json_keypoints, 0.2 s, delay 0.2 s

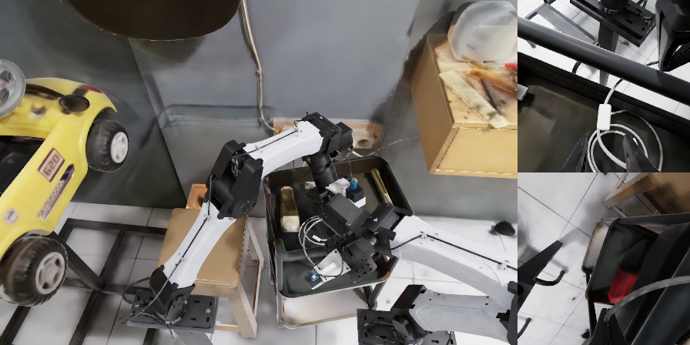R 111 -115 77, 10 20 -97, 78 59 20, 2. L 234 -122 95, -54 -40 -74, -62 78 3, 35. Camera -247 -16 887, 60 11 -79, 10 -99 -6
{"right": {"points": [99.2, -138.8, 194.3, 102.7, -121.3, 75.1, 120.2, -108.2, 79.6]}, "left": {"points": [298.4, -73.8, 184.4, 216.8, -100.0, 95.9, 251.2, -143.2, 94.3]}}

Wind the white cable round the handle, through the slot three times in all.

{"right": {"points": [99.2, -138.8, 194.3, 103.6, -120.6, 75.4, 119.3, -108.9, 79.4]}, "left": {"points": [283.2, -85.7, 166.6, 202.2, -112.5, 77.8, 236.6, -155.7, 76.7]}}
